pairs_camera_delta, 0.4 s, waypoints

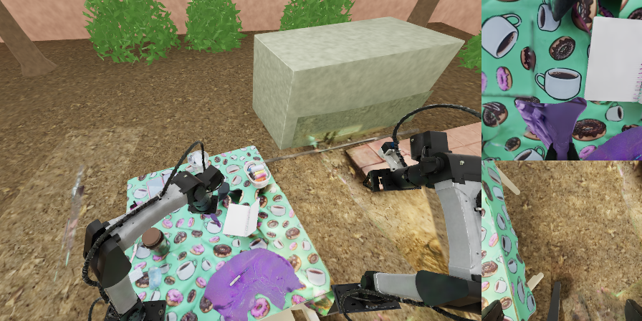R 460 73 658, -1 24 97, 100 -6 3, 93. L -127 192 777, 5 49 87, 99 5 -9, 8. Camera 875, -2 -66 -75

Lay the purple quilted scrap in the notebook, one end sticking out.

R: position x=+0 y=+0 z=+0 | L: position x=+49 y=-72 z=+68 rotation rx=+5.0 ry=-3.4 rz=-5.0 grip=-8
